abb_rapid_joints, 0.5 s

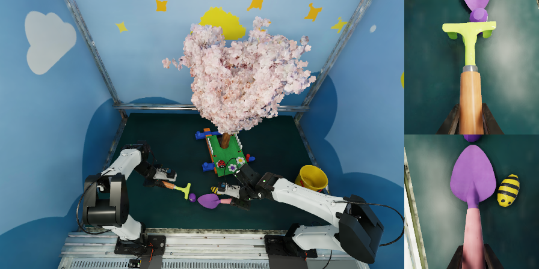R joints 50 76 44 -39 -15 -29, 161 -78 69, 5 40 -91, 98 -20 -4, 22. L joints 3 91 58 -66 30 105, 233 229 79, -10 -50 -86, -98 18 1, 22. Camera -126 62 870, 64 0 -77, 1 -100 1
T_ROB_R: MoveAbsJ [50.0,76.0,44.5,-38.9,-14.9,-29.3], vmax, fine, tool0;
T_ROB_R: g_MoveTo 22.0;
T_ROB_L: MoveAbsJ [2.7,90.9,58.4,-66.2,30.3,104.6], vmax, fine, tool0;
T_ROB_L: g_MoveTo 22.0;

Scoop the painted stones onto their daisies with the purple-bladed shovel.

T_ROB_R: MoveAbsJ [50.8,76.9,44.4,-38.6,-13.1,-29.1], vmax, fine, tool0;
T_ROB_R: g_MoveTo 0.0;
T_ROB_L: MoveAbsJ [-1.6,89.5,56.6,-62.9,30.8,99.7], vmax, fine, tool0;
T_ROB_L: g_MoveTo 0.0;
